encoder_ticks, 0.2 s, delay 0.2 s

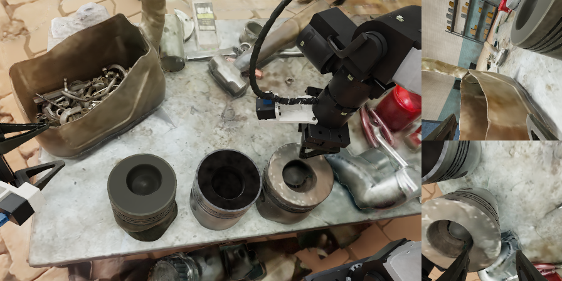R joints 16 90 79 -80 -2 -52, 257 -236 168, -2 3 -100, 93 -37 -3, 53. L joints 7 94 32 37 74 93, 333 196 156, 37 -92 -12, -38 -3 -93, 79. Camera 62 63 634, 43 -24 -87, -26 -96 14
2226,3072,2948,1141,2025,1452,53,2132,3118,2411,2466,2889,3109,79

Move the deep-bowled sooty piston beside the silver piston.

2079,3003,3058,1044,2024,1467,54,2132,3118,2411,2466,2889,3109,80
